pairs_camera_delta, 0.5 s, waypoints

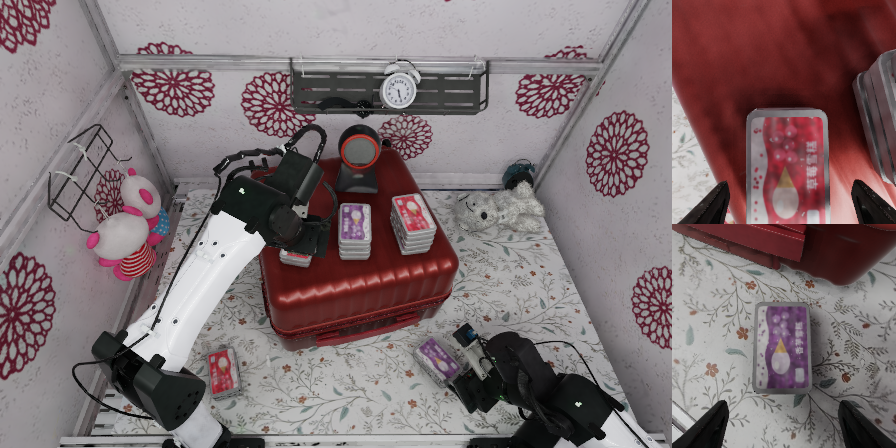R 257 299 777, -36 15 92, 80 -46 39, 80. L -71 27 732, 9 19 98, 98 16 -13, 86. Camera 879, 1 -64 -77

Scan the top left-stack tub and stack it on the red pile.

R: position x=+2 y=-13 z=-23 rotation rx=+1.2 ry=-0.8 rz=+0.8 grip=+1 | L: position x=-1 y=+2 z=+10 rotation rx=-1.1 ry=-1.1 rz=-0.1 grip=+2
